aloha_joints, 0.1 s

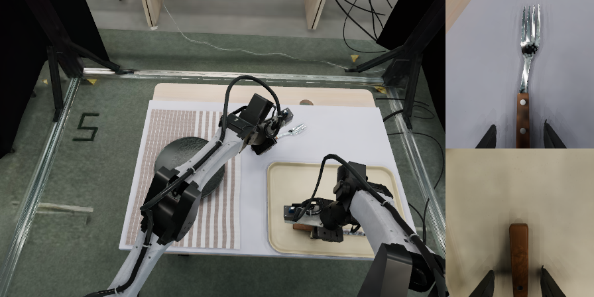R joints -14 96 54 -52 -9 -99, 254 -263 18, -2 18 -98, 100 -8 -3, 43. L joints -33 154 137 -38 12 24, 526 -148 25, 37 -48 -80, -85 -51 -9, 43. Camera 58 -16 798, 48 1 -88, 4 -100 1
[-0.570, 2.681, 2.389, -0.669, 0.211, 0.423, 0.47, -0.239, 1.679, 0.942, -0.904, -0.165, -1.723, 0.46]

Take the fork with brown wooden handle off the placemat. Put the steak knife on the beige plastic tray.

[-0.592, 2.551, 2.329, -0.683, 0.122, 0.477, 0.48, -0.238, 1.651, 0.983, -0.969, -0.164, -1.722, 0.48]
